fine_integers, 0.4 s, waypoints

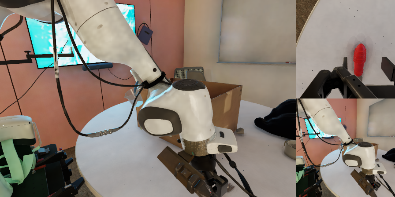R 572 -323 50, 23 -2 -97, 8 100 0, 60. Camera 233 -560 460, 50 81 -29, 84 -54 -5
57218,-32299,4952,1196,29114,-131,6005

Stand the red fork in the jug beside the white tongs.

57873,-32583,1682,1178,29086,-154,5988
